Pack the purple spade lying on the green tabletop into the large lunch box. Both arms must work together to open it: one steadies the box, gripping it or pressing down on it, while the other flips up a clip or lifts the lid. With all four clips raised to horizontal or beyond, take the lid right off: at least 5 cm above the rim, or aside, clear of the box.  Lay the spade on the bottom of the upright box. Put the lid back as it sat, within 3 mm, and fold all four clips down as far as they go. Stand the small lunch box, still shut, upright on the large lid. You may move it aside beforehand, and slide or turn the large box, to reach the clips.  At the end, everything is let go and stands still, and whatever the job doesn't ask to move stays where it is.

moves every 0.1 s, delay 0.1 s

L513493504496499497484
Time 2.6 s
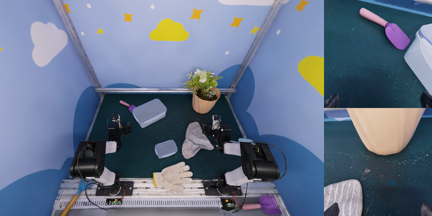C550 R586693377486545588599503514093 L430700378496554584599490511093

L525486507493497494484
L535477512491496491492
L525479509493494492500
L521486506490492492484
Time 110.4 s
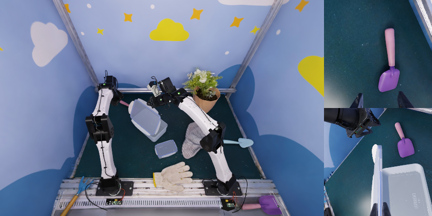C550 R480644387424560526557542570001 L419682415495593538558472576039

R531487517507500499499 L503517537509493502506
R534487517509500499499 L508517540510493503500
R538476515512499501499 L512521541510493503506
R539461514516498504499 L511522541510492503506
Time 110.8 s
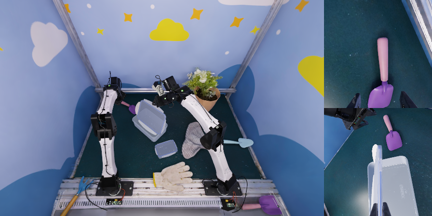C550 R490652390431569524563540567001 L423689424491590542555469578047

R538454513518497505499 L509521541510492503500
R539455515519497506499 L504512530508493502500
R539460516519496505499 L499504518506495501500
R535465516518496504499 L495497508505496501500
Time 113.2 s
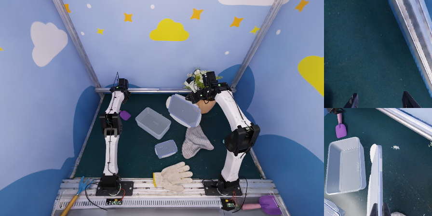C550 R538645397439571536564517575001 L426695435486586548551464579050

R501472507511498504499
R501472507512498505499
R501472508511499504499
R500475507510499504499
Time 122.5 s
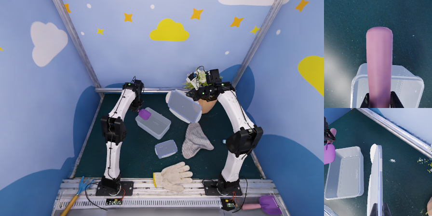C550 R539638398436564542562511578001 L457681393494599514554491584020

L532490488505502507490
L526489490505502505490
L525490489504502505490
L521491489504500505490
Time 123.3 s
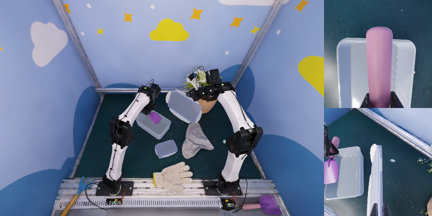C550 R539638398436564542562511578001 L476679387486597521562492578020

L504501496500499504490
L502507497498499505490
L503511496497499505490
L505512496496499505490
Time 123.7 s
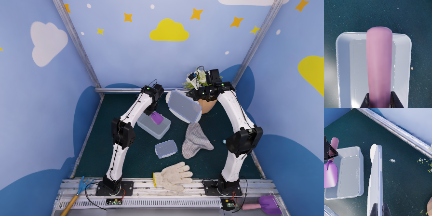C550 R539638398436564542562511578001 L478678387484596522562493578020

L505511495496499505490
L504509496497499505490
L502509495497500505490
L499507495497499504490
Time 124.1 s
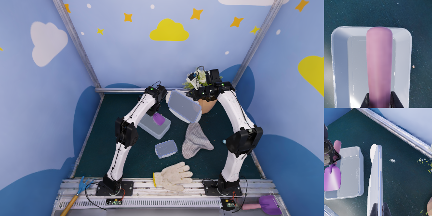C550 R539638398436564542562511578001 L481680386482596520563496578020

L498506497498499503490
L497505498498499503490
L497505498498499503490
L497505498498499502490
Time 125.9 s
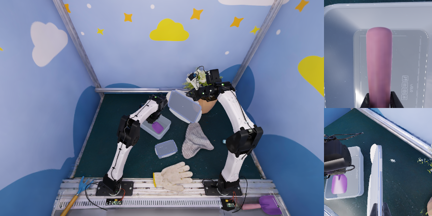C550 R539638398436564542562511578001 L478701382473596509562510578020

L506515508506502497490
L504514507505501497490
L504513506504501497490
L504510506504501497490
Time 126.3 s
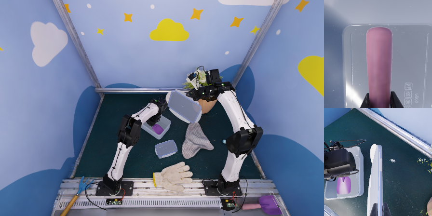C550 R539638398436564542562511578001 L479708383474596511562508578020

L503510505504501498490
L502508504503501498490
L502506504502501499490
L503502504502502499520
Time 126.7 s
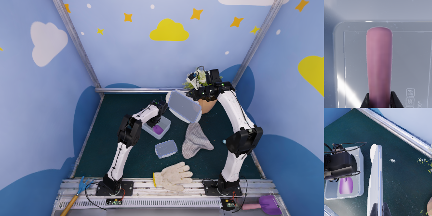C550 R539638398436564542562511578001 L479711383475596513562506578020

L502501503501502499520
L501501502501501499517
hold
hold
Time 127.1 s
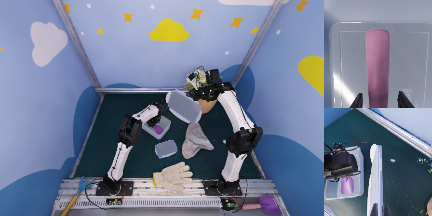C550 R539638398436564542562511578001 L480711384475596514563505578039

hold
L500490499
L500477499
L500462499
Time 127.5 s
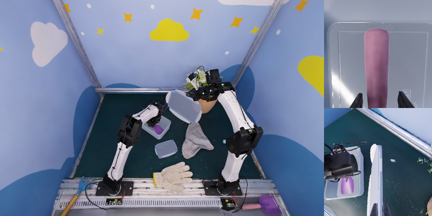C550 R539638398436564542562511578001 L480711384475596514563505578039

L501449500
L500443499
L496442496499501499500
L492443494498502498500
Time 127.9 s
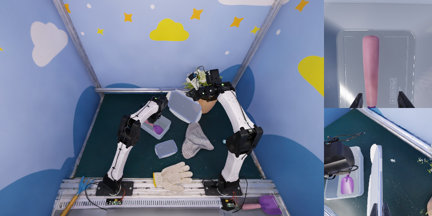C550 R539638398436564542562511578001 L481697387477596517563502578039

L490454492497502499500
L480470495496503491493
L469482501496504484493
L461488507497505477489
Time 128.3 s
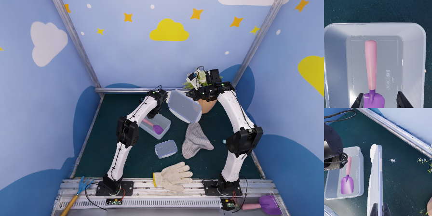C550 R539638398436564542562511578001 L476689385481597513564502577033

L464486516501507472493
R486501496 L477485519504509471490
R472501491 L486486519505511472493
R466500489500499500499 L494487516504511476500
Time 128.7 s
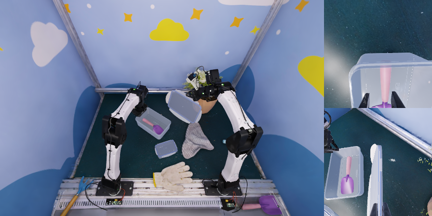C550 R537640397436566540562512578001 L460688390503599511563490577020

R460495487 L493487514504510476493
R462490489503501501499 L491487513504510476493
R468490491504502501499 L489487514505508478500
R466489490504502501499 L486488515505508478495
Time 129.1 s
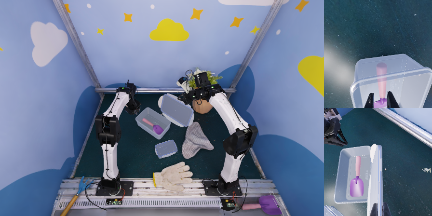C550 R522642392435567536558513580001 L453687393522597511564478574013

R465489490504502502499 L487488517505508477495
R467487492504502502499 L489490516504508478500
R465488492504502502499 L487495513502508477493
R464490493504502502499 L486496510501509476494
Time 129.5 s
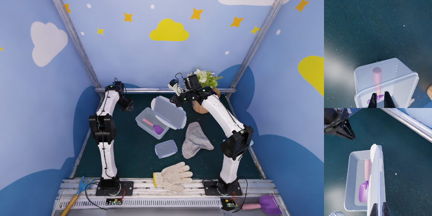C550 R511642387435567535557513581001 L446685398539591513561464571000

R465490495504503502499 L489495509501508477500
R462489496504502502499 L496494504501507483500
R463488497504503502499 L506492499500506488500
R465487498504503503499 L511491497501505491500
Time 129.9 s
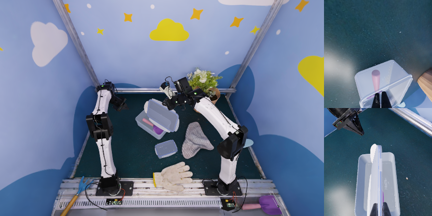C550 R498643383434567534555512582001 L439686400551585511558456569000

R477488500504503502499 L512492499501504493500
R481489501504503502499 L510495500501503494500
R484488503504503502499 L509495500501502495500
R483489502504503503499 L507496501501501495500
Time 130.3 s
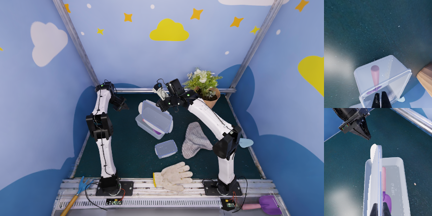C550 R491643381435567534556512582001 L441684400554583510558454567000

R482489500503502503499 L504498502501501497500
R485489500503502502499 L502499501
R487489502504502502499
R489489502503502502499
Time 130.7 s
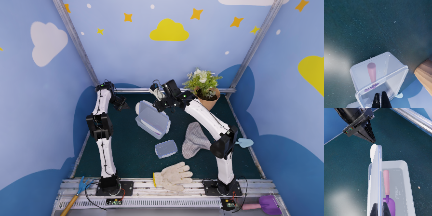C550 R486643380434567535555512583001 L442684400557582510557452566000

R490490501503502502499
R489491501503502502499
R491491501503502502499
R494490502503502502499
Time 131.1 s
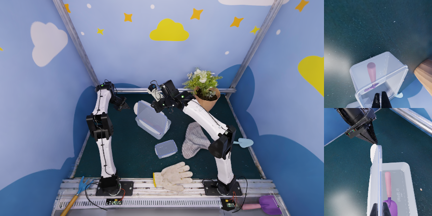C550 R484643379434567535555512583001 L442684400557581510557452566000

R496489504503502502499
R497488504503502502499
R497489504503501502499
R498490503502501502499
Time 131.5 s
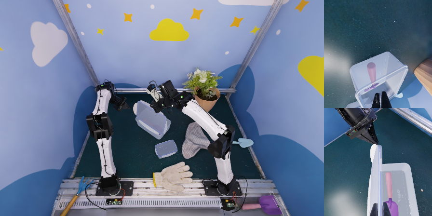C550 R483642379434566535555511582001 L442684400557581510557452566000

R498493502
R498495501
R499498501
hold
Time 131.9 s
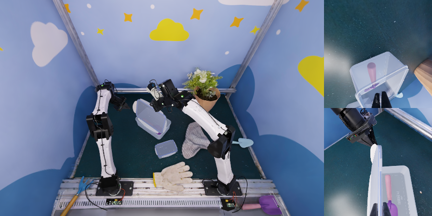C550 R483641380433565537556511582001 L442684400557581510557452566000

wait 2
R492506493501498500509
R484513486501497500500
R485521487500497500500
R491522490
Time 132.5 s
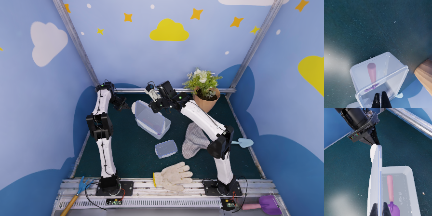C550 R479646377434567534554511584002 L442684400557582510557452566000

R505512507496500507500
R513503518492501513500
R520495527487501518500
R522496530484501520500
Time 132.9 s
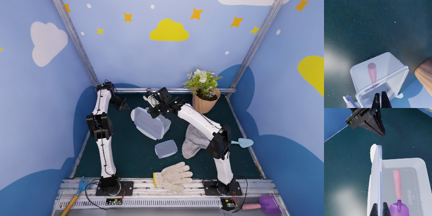C550 R481654380431567529554521581002 L442684400557582510557452566000

R519505525480499521500
R514517521478497520500
R511528517475496519500
R511532516474496519500
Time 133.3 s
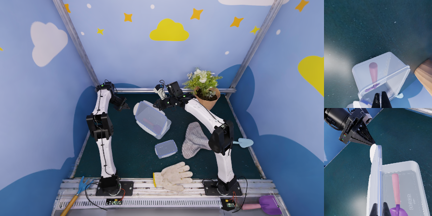C550 R489657391420557520551545574002 L442684400557582510557452566000

R512531514474496520500
R512531513474496520500
R511529511477496519500
R511524511479496517500
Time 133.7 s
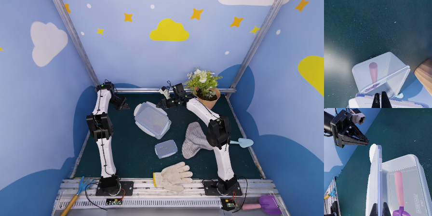C550 R493668398411545508541569559002 L442684400557582510557452566000

R512521510482497515500
R514519511483497514500
R514517512489497511500
R515517513493498508500
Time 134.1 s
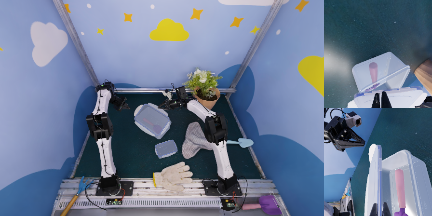C550 R496677403406535501531583547002 L442684400557582510557452566000

R515516513497498505500
R514515513499498504500
R515516511500499503500
R515519509
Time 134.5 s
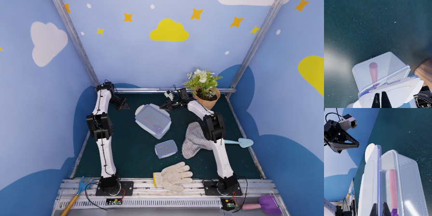C550 R499683406405532499528585544002 L442684400557582510557452566000

R516522506502499501500
R515526505503499501500
R515529502503499499500
R515532499503500497500
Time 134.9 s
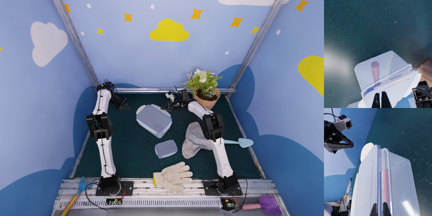C550 R501687408405532500528584546002 L442684400557582510557452566000

R510529499502500496500
R505526500501501496500
R500525499500502495500
R495525499501502494500
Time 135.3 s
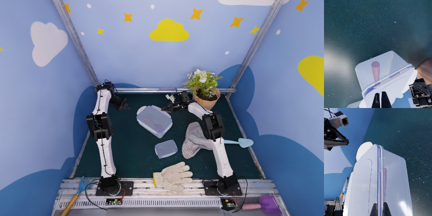C550 R501689408405532500528583548002 L442684400557582510557452566000

R493525499500502494500
R490525497498501494500
R488526495497501494500
R488526493496501494500
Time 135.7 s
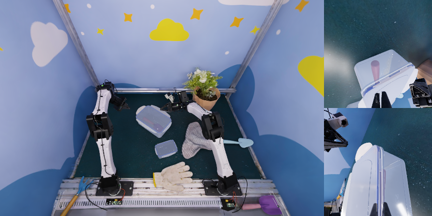C550 R498689409406533502529581551002 L442684400557582510557452566000

R490526491495501493500
R491526490494501493500
R496525491494501494500
R502523493493501495500
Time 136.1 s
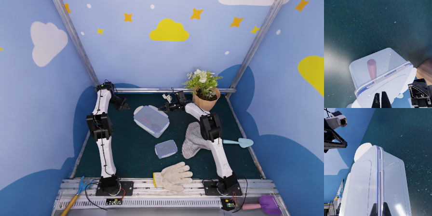C550 R494689408406534502530580552002 L442684400557582510557452566000

R505517495495500496500
R504511496496500498500
R504511496496500498522
R504512496496500498522
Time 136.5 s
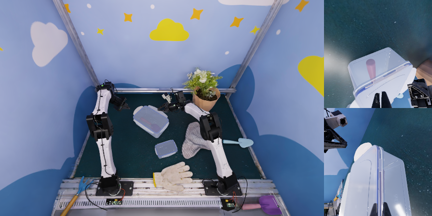C550 R494689408406535502531580552011 L442684400557582510557452566000

R504512496496500498513
R504511496497500498500
R504511496497500498500
R504511496497500498500
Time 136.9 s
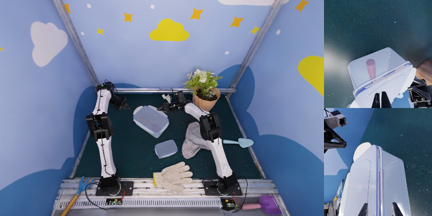C550 R495689408406535502531580552023 L442684400557582510557452566000

R504510496497500498500
R503508497
R501505498
R500502500
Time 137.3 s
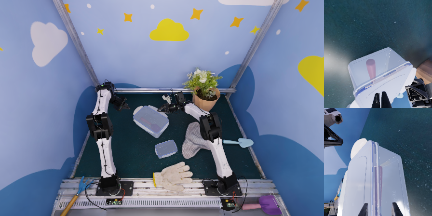C550 R495692407407537501532581549023 L442684400557582510557452566000

hold
hold
hold
hold
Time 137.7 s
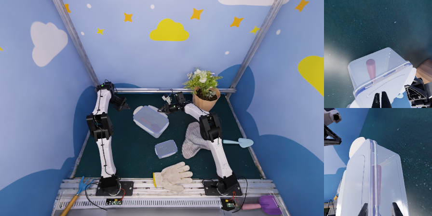C550 R495692407407537501533581549023 L442684400557582510557452566000

hold
R502495501501500501514 L511499501503499498500
R504491502501500501514 L521498501505499496500
R514483507501499501507 L529495503508499494500
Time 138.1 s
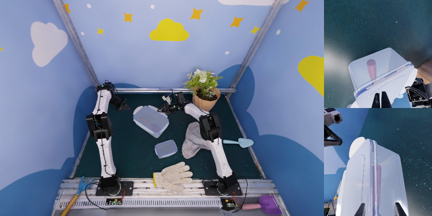C550 R495692407407537501533581549036 L444686398557582509557453568000

R525474511 L533488511512499493500
R527471514 L526486514512499494500
R524468509504498495500 L526487514513498493500
R515471500505495488500 L528489513513498493500
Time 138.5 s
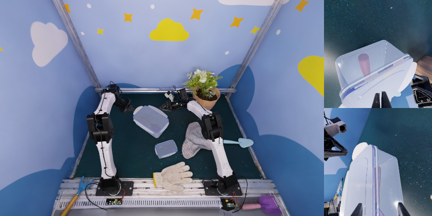C550 R502686412408538503534579551037 L452685399561578515554446564000

R506481484507493482491 L522490510510499494500
R504494470507493478491 L515487513509500495500
R504511457504493475490 L506488513507499496500
R503506455507493475495 L503491509505499497500
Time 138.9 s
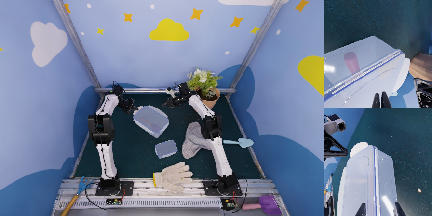C550 R503685408416555500545568558026 L458685399563575519552441562000

R503490459512493477493 L503492506504500498500
R505479464516493478495 L503492504503500498500
R505477468518493479492 L502493503503500498500
R505480467517493479494 L501494502
